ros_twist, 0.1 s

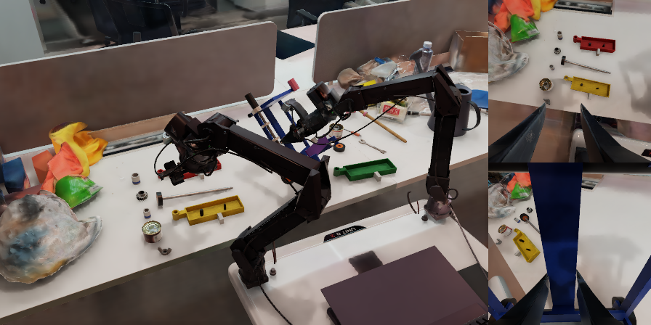R 339 37 157, 42 61 -68, 62 -73 -27, 36. L 207 400 228, 56 10 -82, 18 -98 0, 51. Camera -663 619 930, 73 -32 -60, -40 -92 0

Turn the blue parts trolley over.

right_twist: {linear: {x: -0.037, y: -0.006, z: -0.047}, angular: {x: -0.43, y: 0.47, z: -0.33}}
right_gripper: {position: 0.020}
left_twist: {linear: {x: 0.000, y: 0.000, z: 0.000}, angular: {x: 0.00, y: 0.00, z: 0.00}}
left_gripper: {position: 0.051}
